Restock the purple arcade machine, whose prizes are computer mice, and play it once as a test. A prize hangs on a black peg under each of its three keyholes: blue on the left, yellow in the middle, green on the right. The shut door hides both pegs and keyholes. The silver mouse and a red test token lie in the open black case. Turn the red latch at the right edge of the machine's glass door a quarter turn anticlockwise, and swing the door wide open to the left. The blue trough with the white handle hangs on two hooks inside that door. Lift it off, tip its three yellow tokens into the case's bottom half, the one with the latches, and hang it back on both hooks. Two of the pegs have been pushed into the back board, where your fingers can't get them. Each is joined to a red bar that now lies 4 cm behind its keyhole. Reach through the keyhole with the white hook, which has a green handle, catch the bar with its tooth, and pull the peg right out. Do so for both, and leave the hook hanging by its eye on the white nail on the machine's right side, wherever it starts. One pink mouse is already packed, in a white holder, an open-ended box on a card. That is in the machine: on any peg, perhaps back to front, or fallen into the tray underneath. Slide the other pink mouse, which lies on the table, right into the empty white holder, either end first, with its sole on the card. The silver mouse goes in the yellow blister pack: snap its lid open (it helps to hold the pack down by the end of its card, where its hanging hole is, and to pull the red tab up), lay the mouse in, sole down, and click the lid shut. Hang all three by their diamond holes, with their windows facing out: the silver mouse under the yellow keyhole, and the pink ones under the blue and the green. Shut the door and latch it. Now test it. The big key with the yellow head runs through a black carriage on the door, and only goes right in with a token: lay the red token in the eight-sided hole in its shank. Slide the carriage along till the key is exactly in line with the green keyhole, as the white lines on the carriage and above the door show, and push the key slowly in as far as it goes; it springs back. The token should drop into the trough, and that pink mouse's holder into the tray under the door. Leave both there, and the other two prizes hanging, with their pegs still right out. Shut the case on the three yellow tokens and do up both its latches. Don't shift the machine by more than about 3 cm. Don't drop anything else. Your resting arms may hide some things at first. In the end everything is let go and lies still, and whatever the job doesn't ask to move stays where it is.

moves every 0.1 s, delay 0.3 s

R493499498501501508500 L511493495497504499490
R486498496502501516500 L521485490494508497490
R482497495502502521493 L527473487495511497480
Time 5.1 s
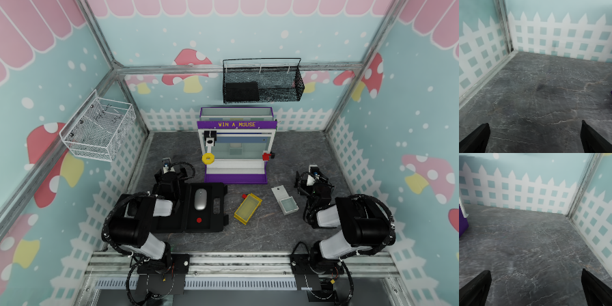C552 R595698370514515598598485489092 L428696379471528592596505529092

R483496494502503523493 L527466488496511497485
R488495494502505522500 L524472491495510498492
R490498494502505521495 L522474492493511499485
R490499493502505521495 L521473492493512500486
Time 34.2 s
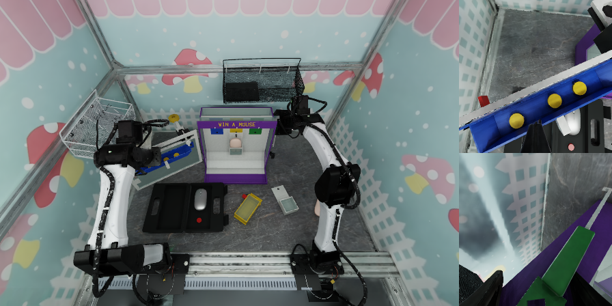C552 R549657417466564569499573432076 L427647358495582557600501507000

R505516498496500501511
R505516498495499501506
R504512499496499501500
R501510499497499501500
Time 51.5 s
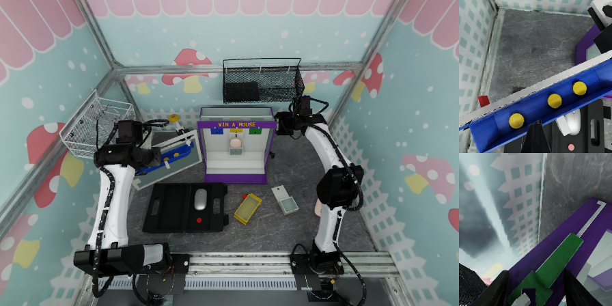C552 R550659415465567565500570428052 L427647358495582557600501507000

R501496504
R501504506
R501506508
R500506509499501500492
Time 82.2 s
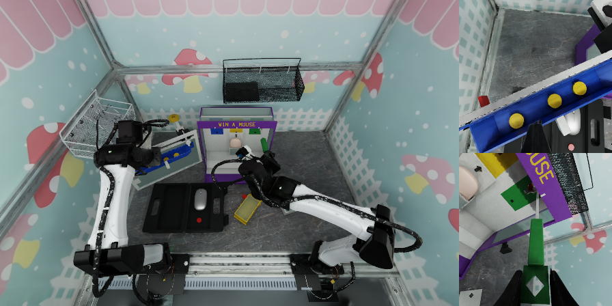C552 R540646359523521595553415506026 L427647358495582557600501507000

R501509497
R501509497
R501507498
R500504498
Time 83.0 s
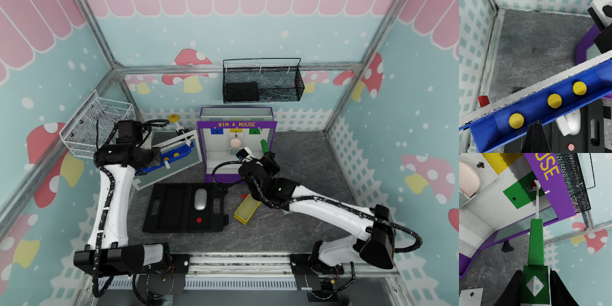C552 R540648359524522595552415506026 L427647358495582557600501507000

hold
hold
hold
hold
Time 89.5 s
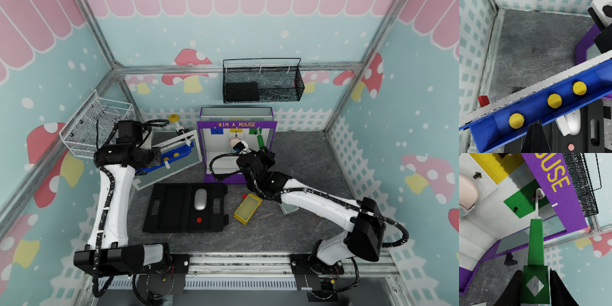C552 R537650368524522595555417505026 L427647358495582557600501507000

R507504488498502496490
R506505490498502495490
R506504491498502495490
R506504492498502495490
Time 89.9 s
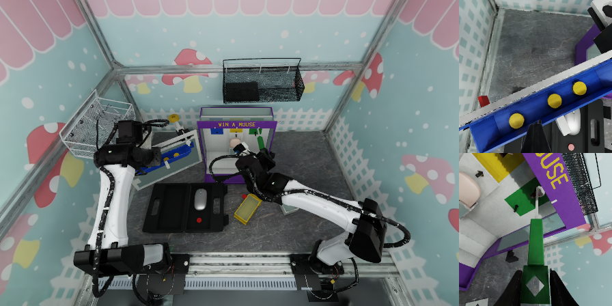C552 R537650365524522594556417505026 L427647358495582557600501507000

R506504492498501495490
R507504492498501495490
R506503492498501495490
R506504492498501494490
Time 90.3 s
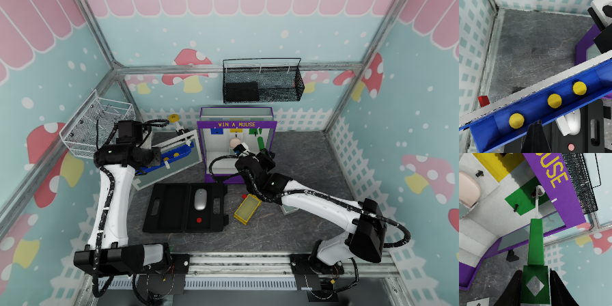C552 R537650365525522594557418505026 L427647358495582557600501507000

R506504493498501495490
R506503494498501496490
R506503496498501497490
R504503498498501497490
R500500500500500500490
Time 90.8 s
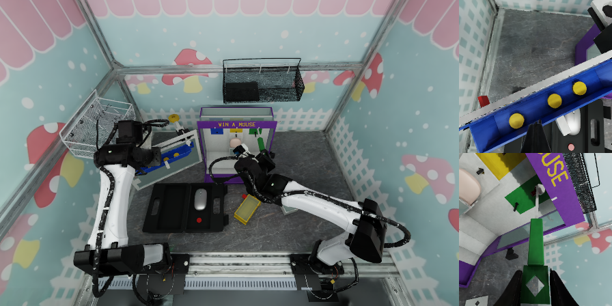C552 R537650364525522594555416505026 L427647358495582557600501507000

hold
hold
hold
R502497505499499498490
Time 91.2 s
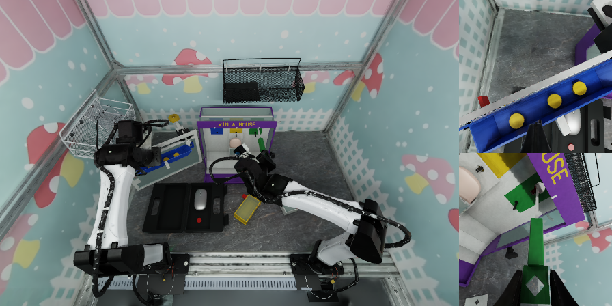C552 R538650364526522594555417505026 L427647358495582557600501507000

R504494510499498495490
R505490510499498495490
R504487509498497495490
R500486507499498499490
R496484505501498501490
R494485505501498503490
R494487505502498504490
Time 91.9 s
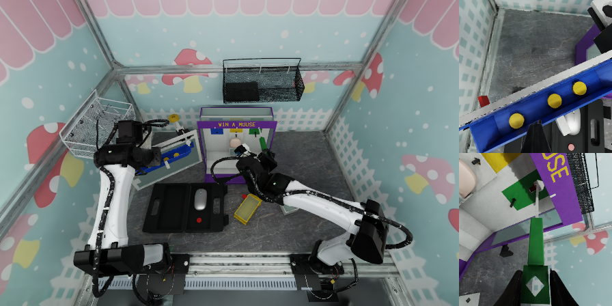C552 R540649364527522594549413507026 L427647358495582557600501507000

R494487505502499504490
R494488506502499505490
R494488506502499505490
R495488506503499505490
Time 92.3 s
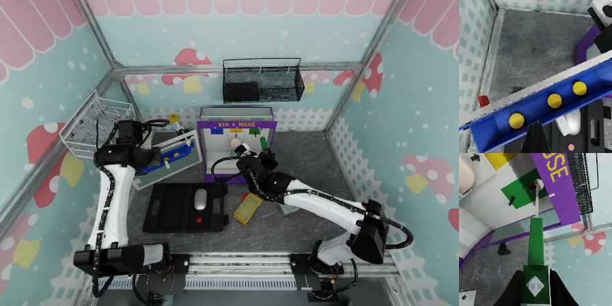C552 R540648364527523593547412508026 L427647358495582557600501507000

R494489506503499505490
R494491506503499505490
R495492505503500505490
R497495503502500503490
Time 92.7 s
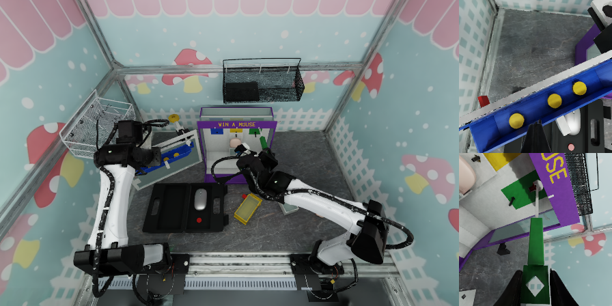C552 R540647364526523594547412509026 L427647358495582557600501507000

R499498502
hold
hold
hold
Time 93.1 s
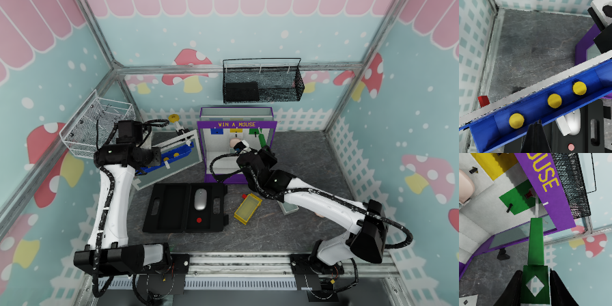C552 R538645365525522594550414507026 L427647358495582557600501507000

hold
R501501497
R502502494
R503503492501502500490
R505504490
R507505489501503500490
R507505487501503500490
R508505485
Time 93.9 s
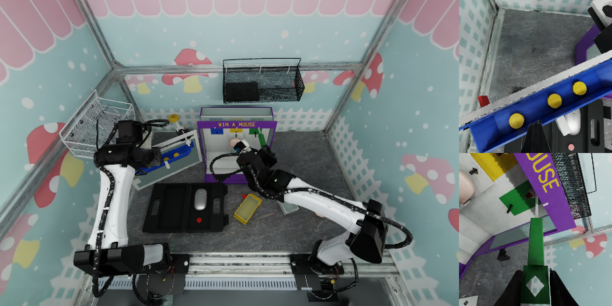C552 R538646366525522594551414507026 L427647358495582557600501507000

R509504484
R509503483
R510502482
R510502483
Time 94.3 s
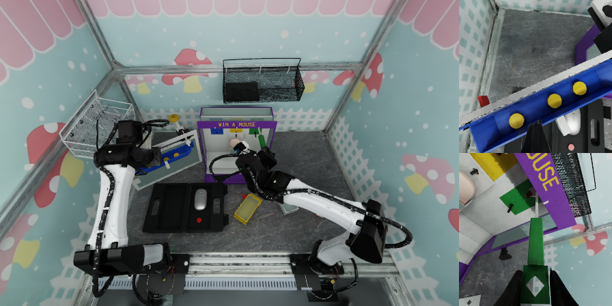C552 R538646364526522594552415506026 L427647358495582557600501507000

R510503483
R510504483500502497490
R510504483500502497490
R510502485500501498490
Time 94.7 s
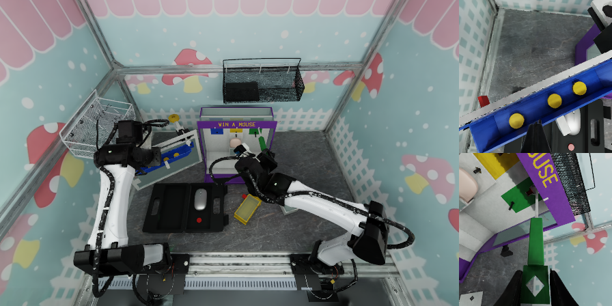C552 R538646361525522594553415506026 L427647358495582557600501507000

R510498487
R509498489
R508499490
R507499491
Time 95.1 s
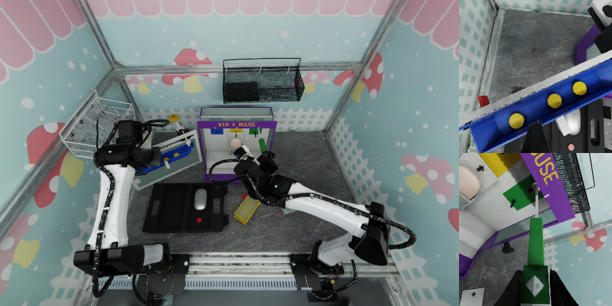C552 R538646359525522594553415506026 L427647358495582557600501507000

R508499491
R508498492
R507499493
R506501496
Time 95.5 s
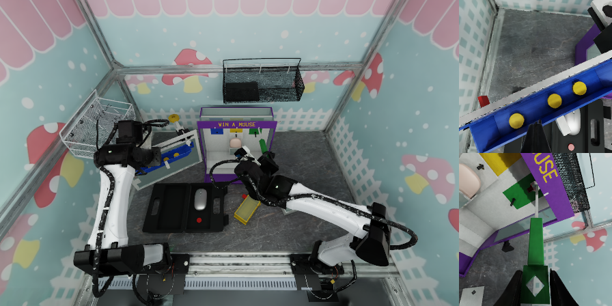C552 R539646358525522594552415506026 L427647358495582557600501507000

R503504498
R501504499
R499502500
hold
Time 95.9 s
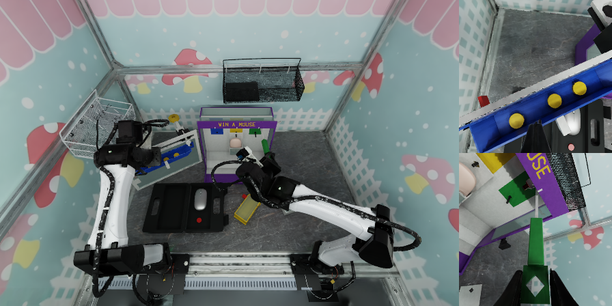C552 R541645356527521594552415505026 L427647358495582557600501507000

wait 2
R490504490500499500490
R482507480
R468506480500496500490
R461504488500496500490
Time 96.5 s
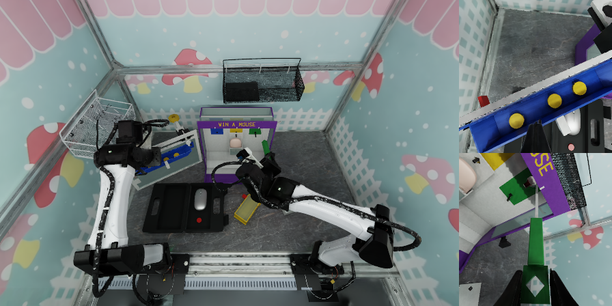C552 R540646356527521594551414505026 L427647358495582557600501507000

R459501495500496500490
R472498499
R470497501500497500490
R466497502500496500490
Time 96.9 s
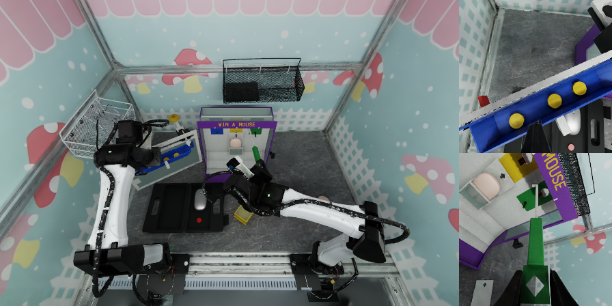C552 R528648350520522595550414509026 L427647358495582557600501507000

R455496503500495500490
R461499502500495499490
R463500503500495499490
R467500504499495499490
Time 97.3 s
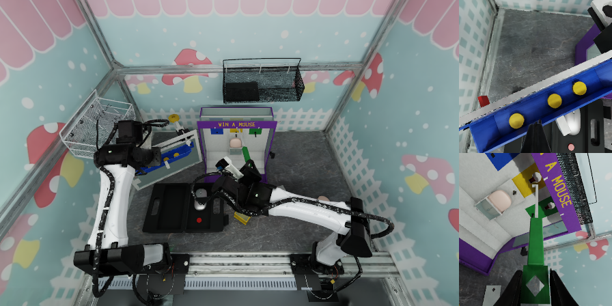C552 R518648350516522596551415511026 L427647358495582557600501507000

R465498505499495500490
R466500504499494500490
R470502503498494500490
R475502502498495499490
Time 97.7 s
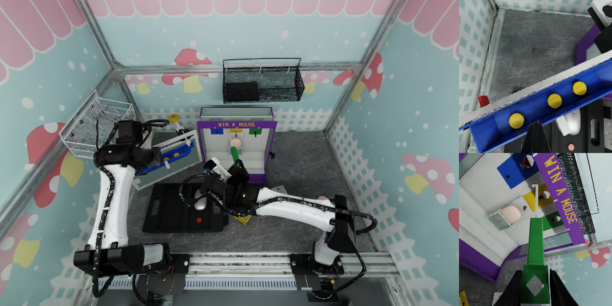C552 R510648351513521597550414512026 L427647358495582557600501507000

R482501506498496500490
R487501509499498500490
R491501511
R492501513
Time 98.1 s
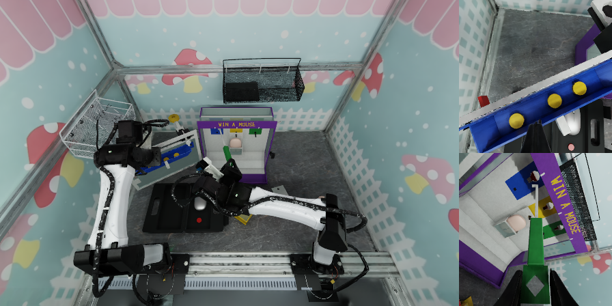C552 R504647352510521597550414513026 L427647358495582557600501507000

R492501514499499500490
R494502515
R494502513
R493502510
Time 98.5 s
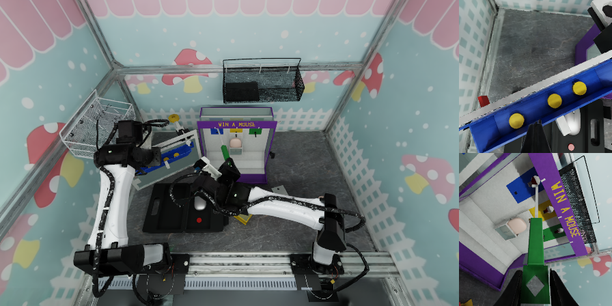C552 R503647353510520597549414513026 L427647358495582557600501507000

R492503508
R492503507
R493504507
R493504507
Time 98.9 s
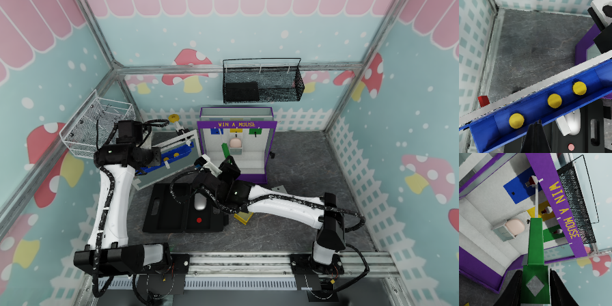C552 R503646354510520597550414513026 L427647358495582557600501507000

R494503506
R496501504
R498499501
hold
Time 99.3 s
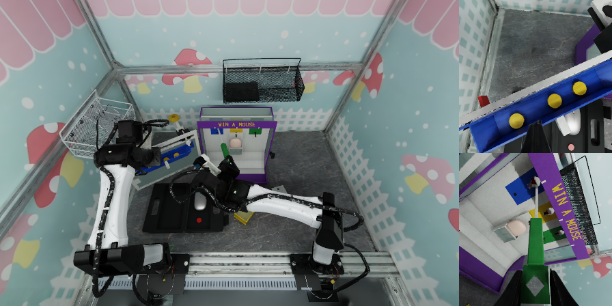C552 R502648356510521597549414514026 L427647358495582557600501507000

hold
hold
hold
R499499503
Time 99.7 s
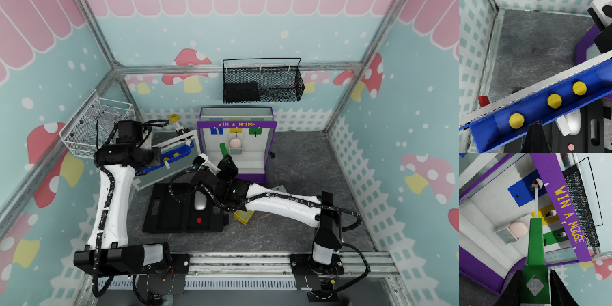C552 R501647356509522597549414515025 L427647358495582557600501507000

R499499506
R498499509
R499501510500501501490
R499502510
R499502508
R499501505
R499501502
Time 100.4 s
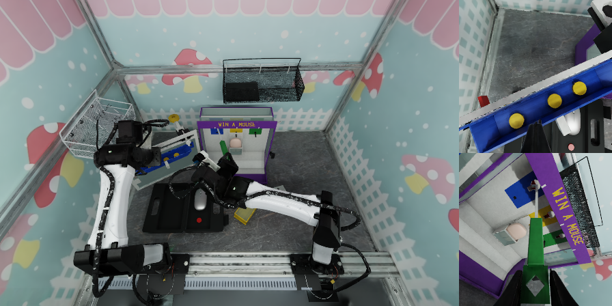C552 R501647359510522597550415514025 L427647358495582557600501507000

R498502501
R499502501
R499502500
R499502500
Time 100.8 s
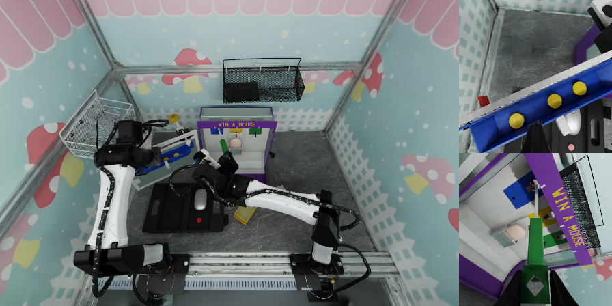C552 R501647360510522597551415514025 L427647358495582557600501507000

R500502500
R500502500
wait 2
R499501503
R498502506
R497502507
R496501508
R496498508
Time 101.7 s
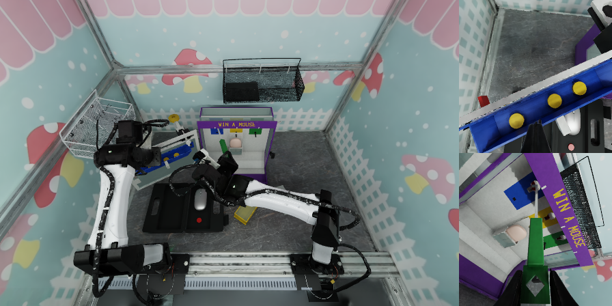C552 R501647361509522597550415514025 L427647358495582557600501507000

R497496507
R496497510
R500500500500500500490
hold
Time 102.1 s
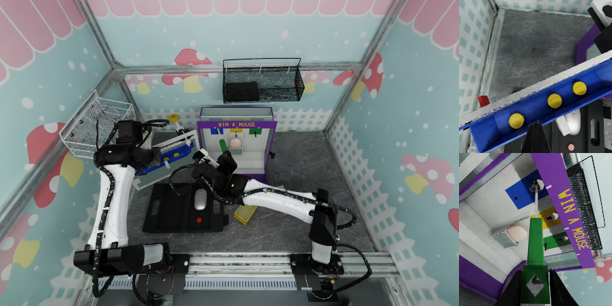C552 R501649362510522597548414515025 L427647358495582557600501507000

hold
hold
R502500498500501502490
R503500495500502503490
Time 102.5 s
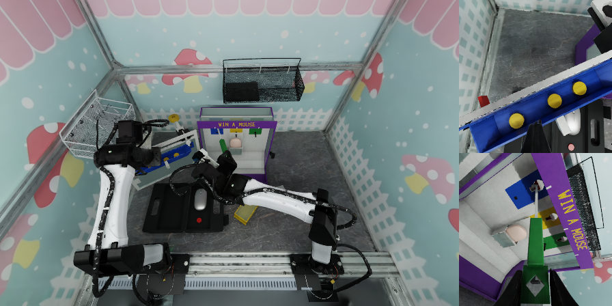C552 R501648362510522597548413515025 L427647358495582557600501507000

R504500493501502504490
R503497494501502504490
R503494497501502503490
R504494497
R503493497
R503494497
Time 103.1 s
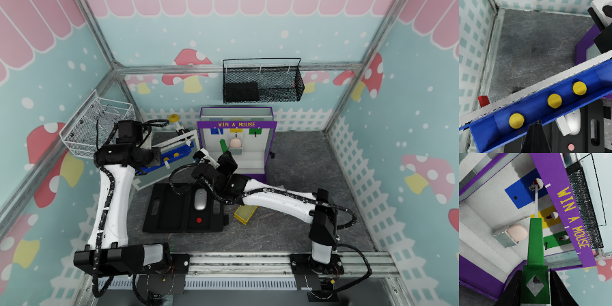C552 R501649362511522597551415514025 L427647358495582557600501507000

R503494497
R503495497
R503495498
R503495498
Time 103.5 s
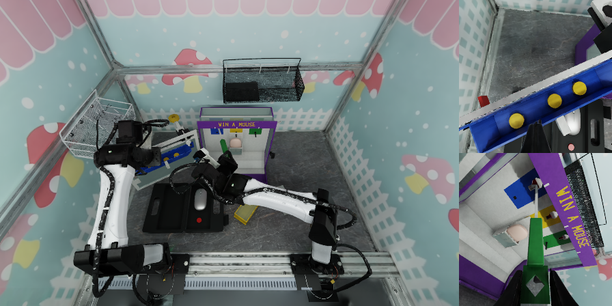C552 R501649362511523597552415514025 L427647358495582557600501507000

R502494498
R502495498
R501496498
R501498498
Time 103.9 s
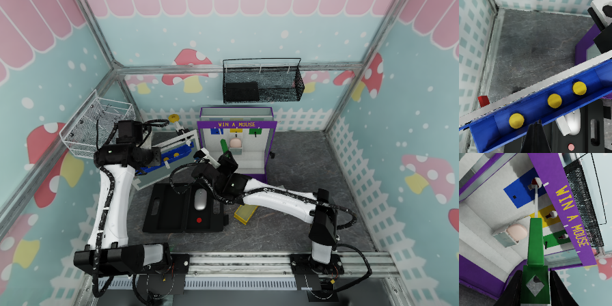C552 R501648362511522597552415514025 L427647358495582557600501507000

R500498498
hold
hold
hold
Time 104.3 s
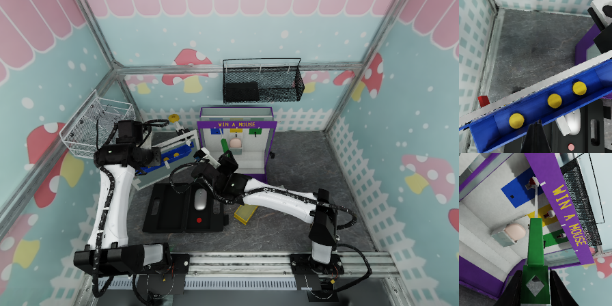C552 R502648362512522597552415513025 L427647358495582557600501507000

hold
R499499502
R497498505500499500490
R496498507
R496498507
R495500510
R494502511
R493503512
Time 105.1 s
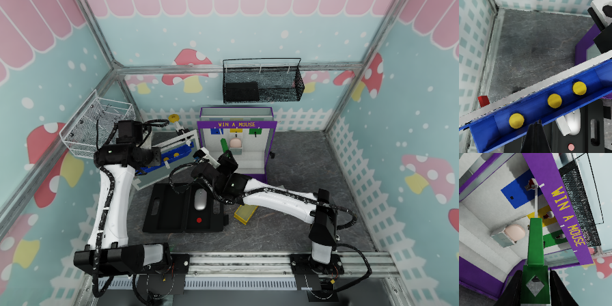C552 R501647362512521597552415512025 L427647358495582557600501507000

R493503514
R492503516
R493503517500499501490
R493502516
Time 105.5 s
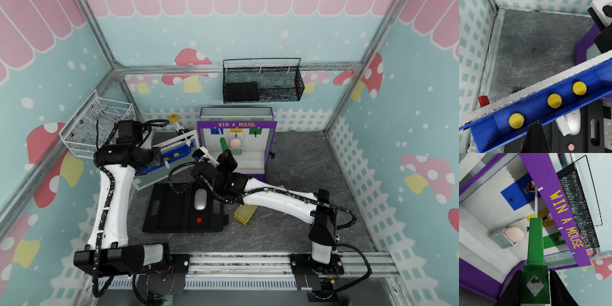C552 R500646362511521597551415513025 L427647358495582557600501507000

R493501516
R492501515
R492500516
R492500516
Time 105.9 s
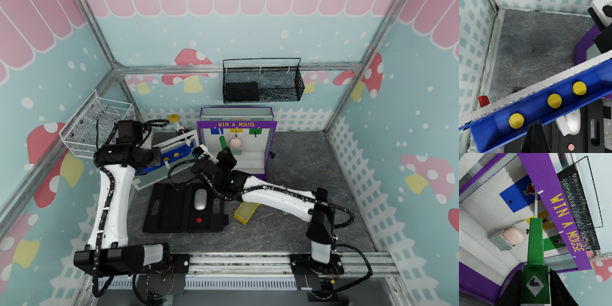C552 R500646365511521597550414513025 L427647358495582557600501507000

R492500516
R492500516
R492500517
R493500516500499503490
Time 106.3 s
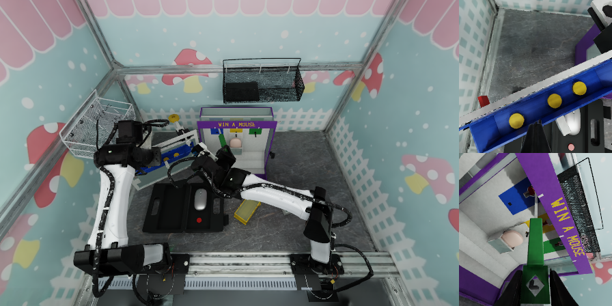C552 R500645367511522597550414513025 L427647358495582557600501507000

R493500517500499503490
R493501517501499503490
R493501516
R493501516501499503490
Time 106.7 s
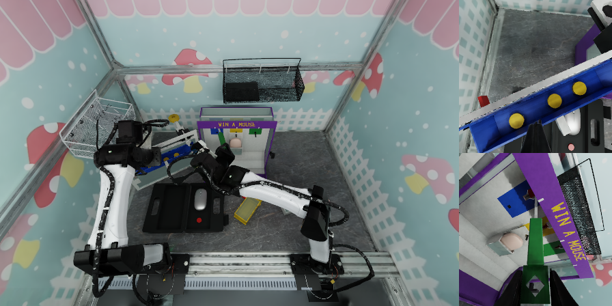C552 R499645370511522597550414514025 L427647358495582557600501507000

R492501517501499503490
R492500517501499503490
R493504515501499504490
R494507512501499504490
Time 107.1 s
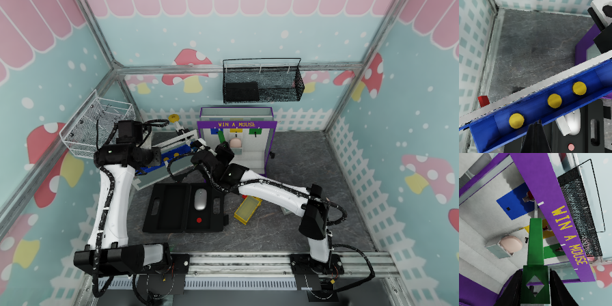C552 R498645372511522597550414514025 L427647358495582557600501507000

R494507510501499504490
R494510509
R495513509501499502490
R496516508
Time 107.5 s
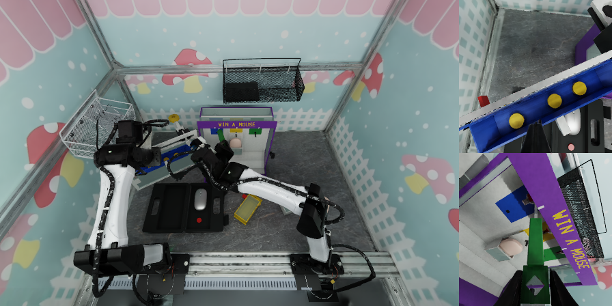C552 R498646374511522597550415514025 L427647358495582557600501507000

R497516508
R498514507
R499511507
R499510506
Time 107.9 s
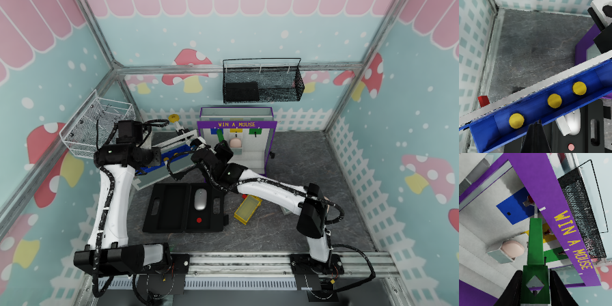C552 R497647374510521597553416512025 L427647358495582557600501507000

R499511506498500498490
R500511506498500497490
R499511506498499497490
R498511504498499497490
